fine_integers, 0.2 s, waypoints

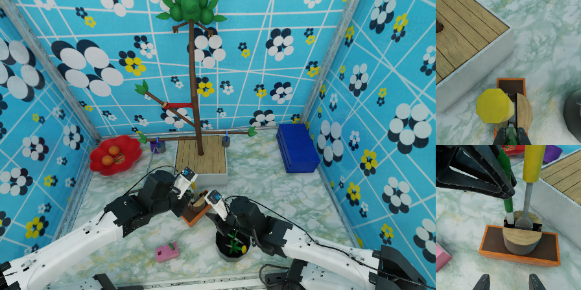R 216 -37 164, 54 68 -50, 78 -63 0, 33. L 268 35 192, 50 -53 -68, -73 -68 0, 9. Camera -65 -43 839, 65 -4 -76, -7 -100 -1
21629,-3664,16352,-21588,-10345,-12520,3276,26753,3528,19249,24042,-10509,10473,851

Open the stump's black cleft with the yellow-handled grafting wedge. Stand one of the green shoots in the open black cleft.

21630,-3661,16360,-21599,-10343,-12499,3422,26769,3447,18674,24109,-10610,10223,0
